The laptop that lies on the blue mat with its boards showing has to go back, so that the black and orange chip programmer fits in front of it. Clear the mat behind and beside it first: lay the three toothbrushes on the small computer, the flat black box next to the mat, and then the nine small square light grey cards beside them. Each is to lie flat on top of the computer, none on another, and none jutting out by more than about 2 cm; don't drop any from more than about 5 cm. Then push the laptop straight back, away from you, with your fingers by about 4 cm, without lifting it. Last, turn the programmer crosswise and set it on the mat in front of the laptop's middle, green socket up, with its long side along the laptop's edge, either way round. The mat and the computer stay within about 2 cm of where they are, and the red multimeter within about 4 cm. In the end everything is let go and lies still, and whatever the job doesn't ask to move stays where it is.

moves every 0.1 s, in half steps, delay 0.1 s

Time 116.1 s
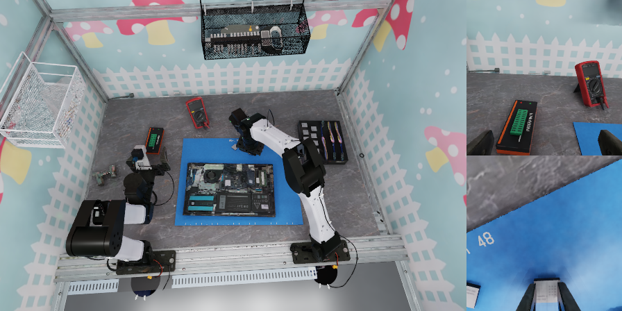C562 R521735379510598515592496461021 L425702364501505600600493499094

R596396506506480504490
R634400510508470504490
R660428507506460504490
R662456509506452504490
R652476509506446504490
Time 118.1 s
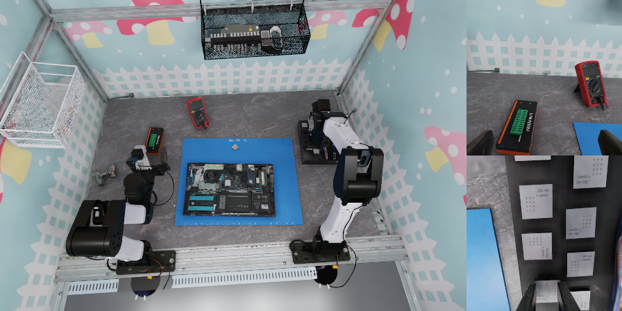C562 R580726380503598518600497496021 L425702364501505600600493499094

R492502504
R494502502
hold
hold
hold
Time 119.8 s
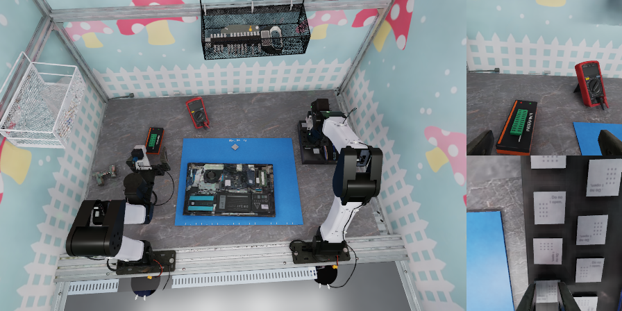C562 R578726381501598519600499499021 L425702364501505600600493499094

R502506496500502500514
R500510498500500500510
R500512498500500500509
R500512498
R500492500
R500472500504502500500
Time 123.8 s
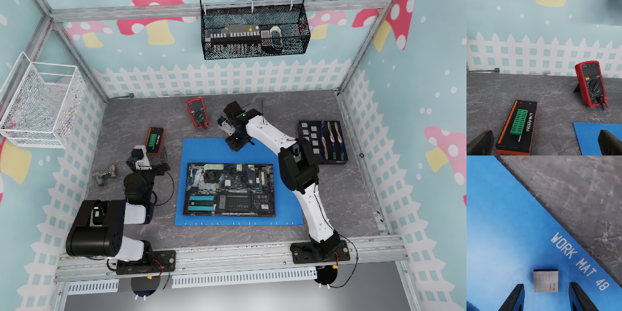C562 R503734385483597516568500573042 L425702364501505600600493499094

R490512505
R490512507
R492514504
R496520500498502500500
R498524498
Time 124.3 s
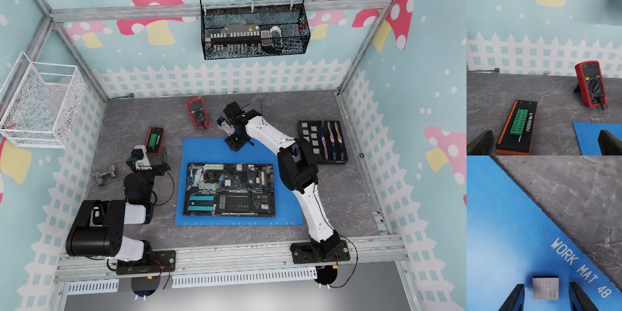C562 R502735386483597517568500573042 L425702364501505600600493499094

R498526496
R500528494496502498500
R500530494496502496500
R500500500500500500500
hold
R500500500
hold
R500502500500500500460
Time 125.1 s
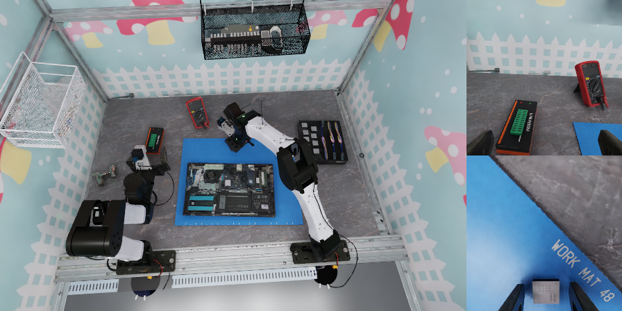C562 R502736386482597516568500573042 L425702364501505600600493499094

R500504500500500500460
R502504500500500500479
R502506500500500498479
R502478502502500500479
R502448502
R524430495502508500490
R547410489502514500490
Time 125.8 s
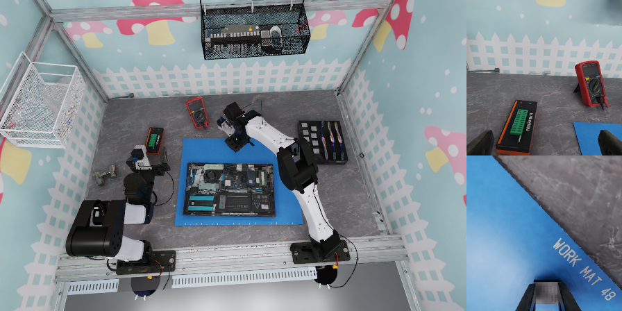C562 R502735385482597516568501573022 L425702364501505600600493499094

R595396483504530502490
R631386482508544502490
R659402479508556502490
R665426482510560503490
R666456478508560500490
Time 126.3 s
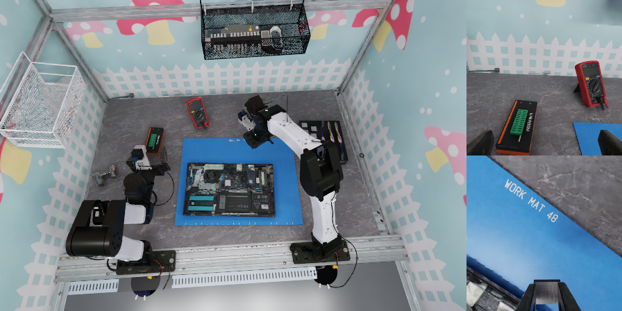C562 R524721381485597518582502558022 L425702364501505600600493499094

R663474479508560500490
R661480483508560500490
R661480485510560501490
R655486487512558499490
R647494486512554499490
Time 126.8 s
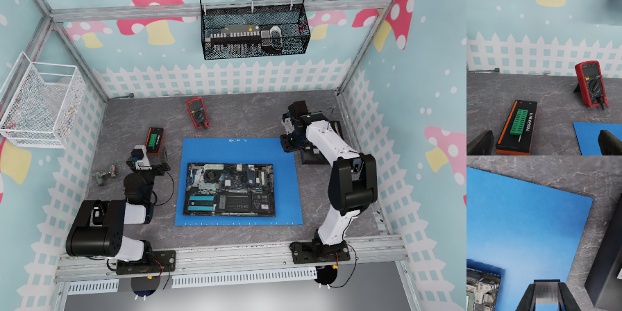C562 R559720374494598521598502522022 L425702364501505600600493499094

R605502492510540497490
R568508500510526497490
R530514508508514496490
R508522508506506498490
R501512512506504498490
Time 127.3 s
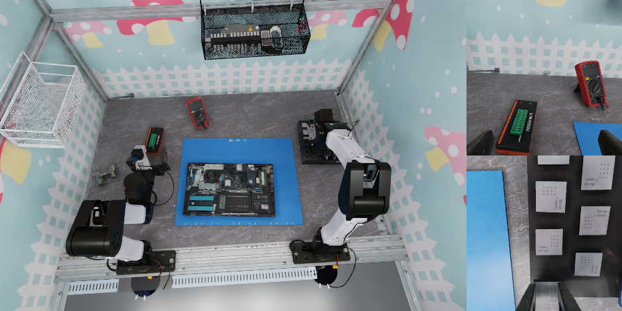C562 R578725371499598522600500501022 L425702364501505600600493499094

R501506510504504498490
R502500508
R502500506
R500500504
R500500504
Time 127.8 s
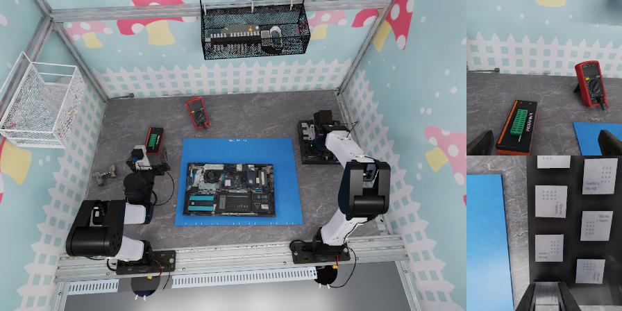C562 R578726372499597524600500501022 L425702364501505600600493499094

hold
hold
R502498502
R502498502
R502498502
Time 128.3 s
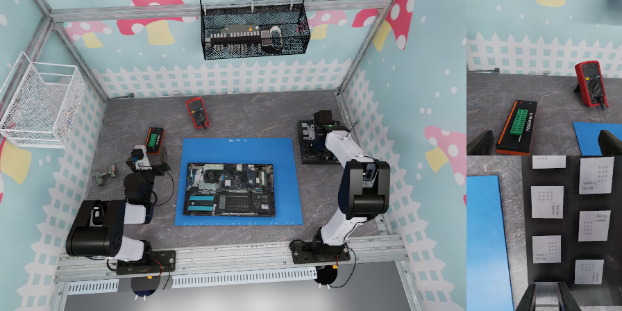C562 R578727372500597524600500499022 L425702364501505600600493499094

R500498502
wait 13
R500500502502500500514
R500504502502500500510
R500506502500500500508
R500508498
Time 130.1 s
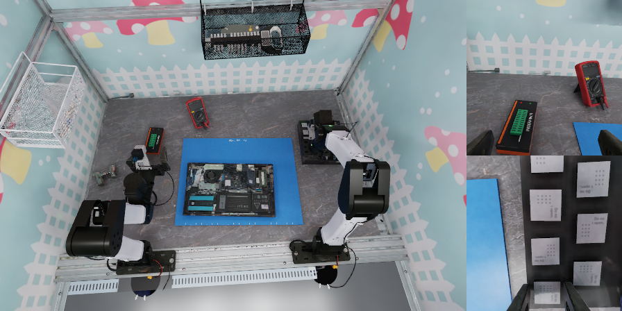C562 R578726372501597525600500498032 L425702364501505600600493499094

R500492498500500500500
R500476500
R496462498502500500500
R492450494504500500500
R464458458502500500508
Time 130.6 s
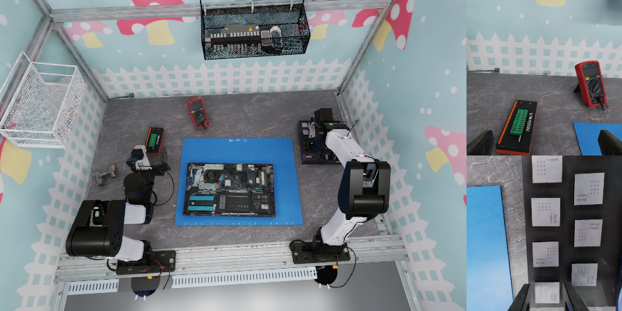C562 R578724374501597526600500498031 L425702364501505600600493499094

R438464426500500500508
R404476400504500502519
R388492387506504502515
R387502377504508500522
R391502381504512500515
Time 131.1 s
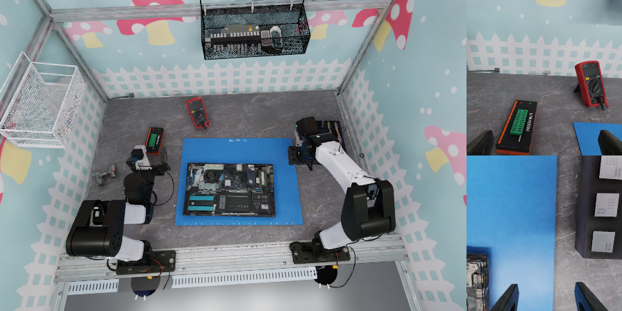C562 R560719359498596529600500505056 L425702364501505600600493499094

R396500388506516500522
R402502388506520498515
R402506392506522496516
R402506396506522496509
R406506398508524494505
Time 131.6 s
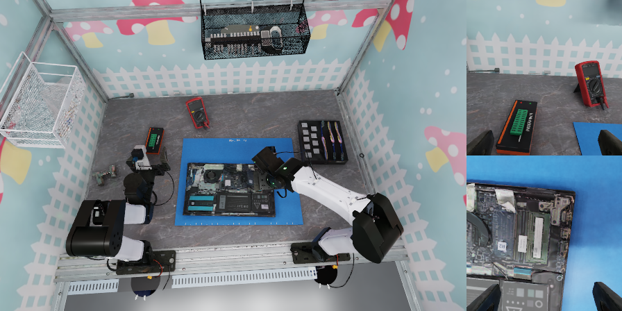C562 R532719336496594533600501509087 L425702364501505600600493499094

R403504404510524495500
R401500406512524497500
R403502408514524499500
R415516417514524497500
R426530428514522497500
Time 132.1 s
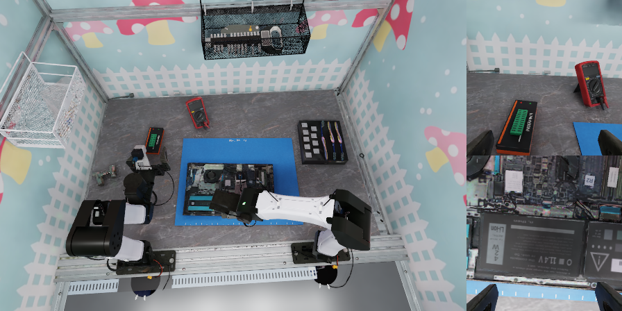C562 R505721314496593536600501507090 L425702364501505600600493499094

R462548458512520495500
R491556483510518495500
R510548505508514496500
R515542511508510498500
R520532509508506496500
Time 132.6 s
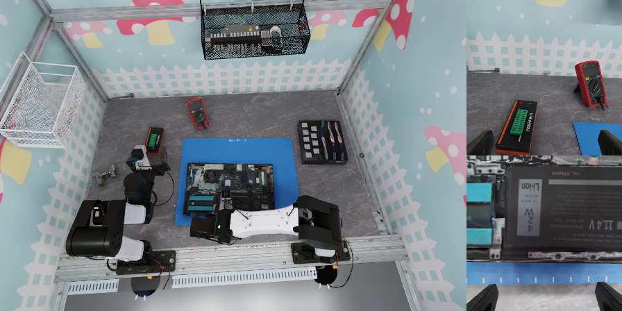C562 R495730305499592539600501500090 L425702364501505600600493499094

R520524509508504494500
R518516509506504492500
R520512509506502492500
R524510507507502490500
R524508507506502492500
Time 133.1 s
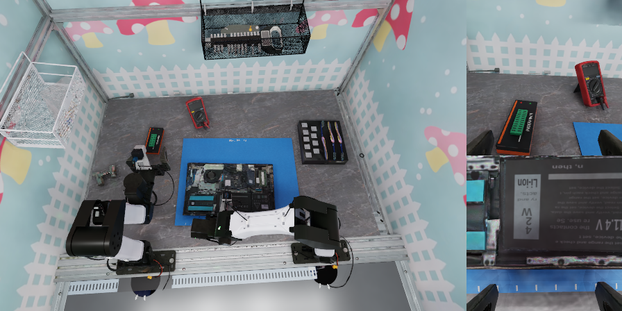C562 R495733305498592539600503499090 L425702364501505600600493499094

R524508507507502490500
R524508507507502490500
R522506505504502492500
R520506503502500492500
R516504501500500494500
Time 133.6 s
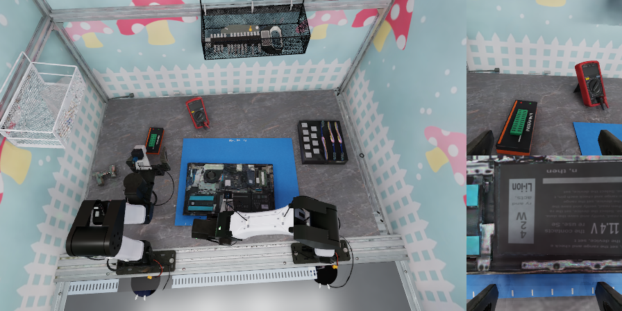C562 R496733306500591541600501498090 L425702364501505600600493499094

R508500500
hold
hold
hold
hold
